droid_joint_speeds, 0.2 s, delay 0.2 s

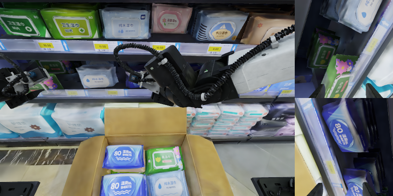R joints 64 102 64 -5 43 -34, 299 -50 138, 84 17 -51, 54 -29 79, 50. L joints -4 46 20 -1 3 64, 297 372 145, 88 -11 -46, -46 -41 -78, 51. Camera -73 2 431, 72 -2 -70, -2 -100 1

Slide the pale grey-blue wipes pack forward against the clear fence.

[0.03, 0.78, 0.57, 0.61, -0.20, -0.93, 0.47, 0.05, 1.05, -0.26, 1.49, 0.39, 0.60, 0.47]
